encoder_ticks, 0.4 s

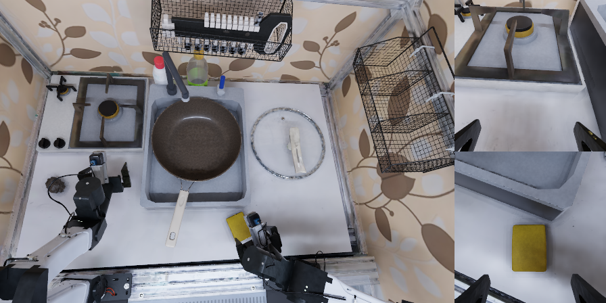R joints 66 48 31 -48 21 40, 132 -153 103, 49 23 -84, 38 -92 -3, 85. L joints -6 87 20 35 -8 -3, 362 294 66, 85 6 -53, 5 -100 -2, 95. Camera 143 9 862, 32 -13 -94, -4 -99 12
2798,2590,2404,1498,2287,2498,85,1980,3041,2275,2450,1957,2009,95

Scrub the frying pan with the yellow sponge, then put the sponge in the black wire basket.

2844,2622,2416,1480,2312,2543,86,1980,3041,2275,2450,1957,2009,95
